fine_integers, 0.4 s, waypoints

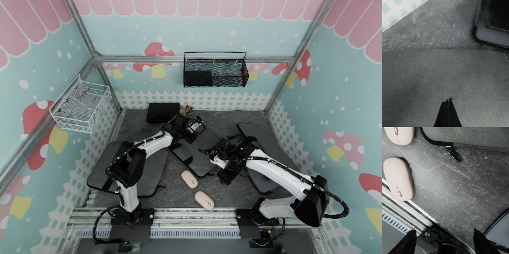R 149 -146 152, -1 6 -100, 71 -70 -5, 64. L 409 -5 144, 47 -59 -66, -78 -62 0, 0. Camera -141 42 896, 63 -2 -78, 0 -100 2
14943,-14589,15160,-28406,-11953,-248,6359,40883,-453,14368,23190,-11221,10511,0

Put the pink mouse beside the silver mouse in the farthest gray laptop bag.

7483,-4813,9089,-28697,-12971,219,7768,40878,-450,14371,23189,-11222,10510,0
